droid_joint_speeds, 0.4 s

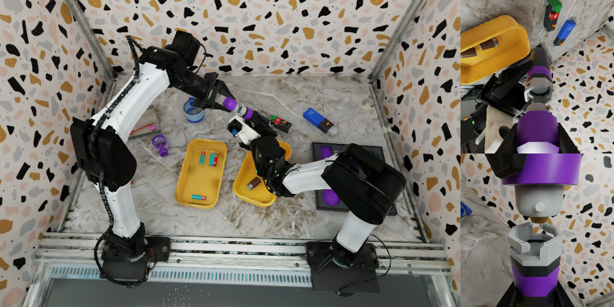R joints 49 101 38 61 37 -43, 368 -39 188, 98 20 -3, 16 -69 70, 35. L joints -22 110 110 -65 45 -87, 362 32 263, 2 -77 -64, 81 -36 46, 35. Camera -136 0 842, 50 3 -87, 3 -100 -2

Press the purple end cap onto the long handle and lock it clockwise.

[0.00, 0.00, 0.00, 0.00, 0.00, 0.00, 0.77, -0.03, 0.00, -0.06, 0.09, -0.01, -0.04, 0.78]
